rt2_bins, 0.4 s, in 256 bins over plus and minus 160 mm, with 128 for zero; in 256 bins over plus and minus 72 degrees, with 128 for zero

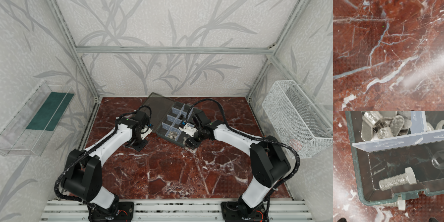R 331 -79 78, 24 35 -91, 81 -59 -1, 72. L 283 203 109, 17 3 -99, -59 -79 -12, 39. Camera -117 51 886, 63 0 -77, 0 -100 0

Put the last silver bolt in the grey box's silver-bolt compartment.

0 128 128 128 128 128 128 56 128 128 128 128 128 128 147
